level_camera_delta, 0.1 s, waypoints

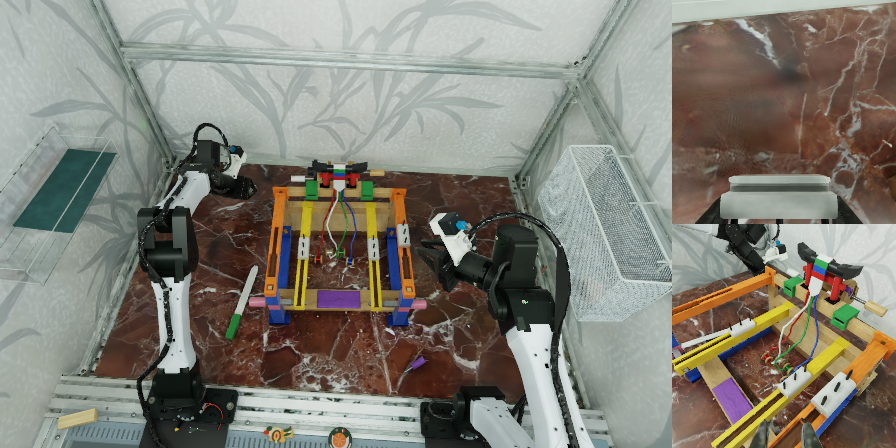R 176 672 409, -68 37 63, 68 0 74, 17. L -267 911 758, 35 79 50, 93 -21 -32, 56. Camera 967, 0 82 57, 100 0 0

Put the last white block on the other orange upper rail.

R500500500499501500499 L518444482493489485493
